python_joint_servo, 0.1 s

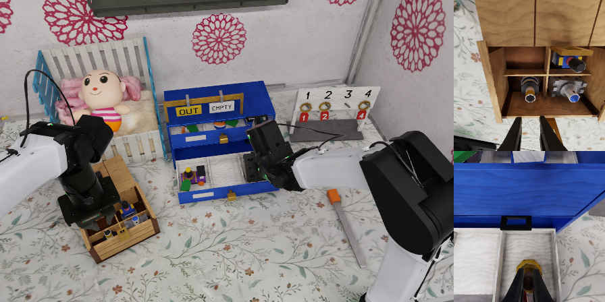R joints 24 100 52 -1 17 17, 413 -177 62, 71 0 -71, -1 -100 0, 12. L joints -21 99 77 -68 1 -42, 286 191 102, 0 0 -100, 36 -93 0, 21. Camera -119 2 745, 65 -12 -76, -18 -98 0
right.servo_j([0.412, 1.744, 0.910, -0.010, 0.292, 0.304])
right.gripper.move(0.012)
left.servo_j([-0.360, 1.731, 1.339, -1.195, 0.014, -0.741])
left.gripper.move(0.021)

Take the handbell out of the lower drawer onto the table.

right.servo_j([0.414, 1.714, 0.913, -0.039, 0.310, 0.311])
right.gripper.move(0.000)
